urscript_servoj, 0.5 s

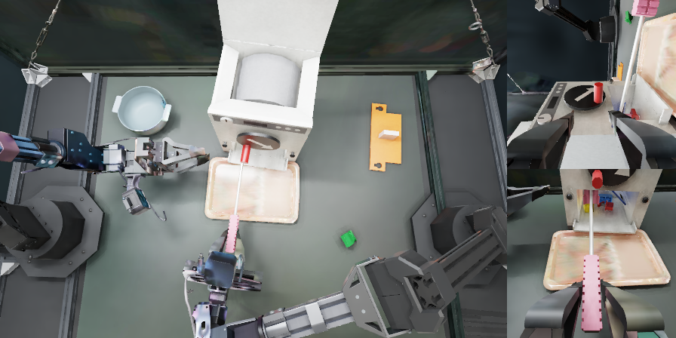R joints 19 58 -42 -57 107 117, -6 54 74, 86 -12 -50, -12 -99 3, 18. L joints 47 11 65 45 -80 83, 148 115 141, 4 -100 0, 1 0 -100, 39. Camera -5 0 703, 22 2 -98, 1 -100 -1
servoj([0.3366, 1.0163, -0.7370, -0.9884, 1.8674, 2.0382]) # right
rq_move(173) # right
servoj([0.8143, 0.1953, 1.1391, 0.7824, -1.4026, 1.4468]) # left
rq_move(74) # left

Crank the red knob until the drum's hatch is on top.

servoj([0.3379, 1.0015, -0.7506, -0.9994, 1.8610, 2.0327]) # right
rq_move(255) # right
rq_move(71) # left
